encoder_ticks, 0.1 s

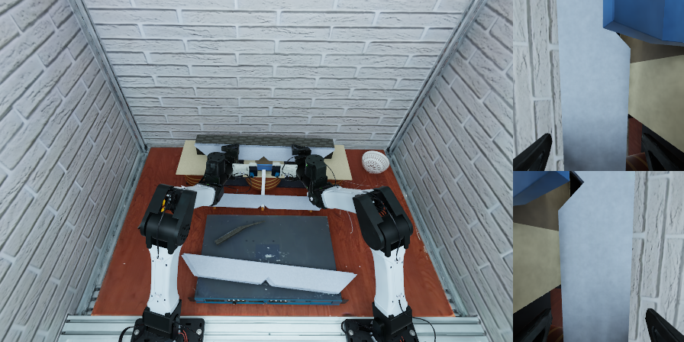R joints 23 124 76 35 5 -85, 568 -86 139, 93 29 -24, 25 0 97, 87. L joints -15 123 73 36 5 88, 573 134 135, 91 -34 -24, -25 2 -97, 87. Camera -118 64 890, 63 -1 -78, 0 -100 1
2307,3459,2907,2444,2104,1086,87,1877,3447,2876,2454,2110,3045,87

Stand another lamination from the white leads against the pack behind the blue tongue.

2321,3390,2857,2388,2114,1103,88,1867,3377,2826,2408,2103,3035,88
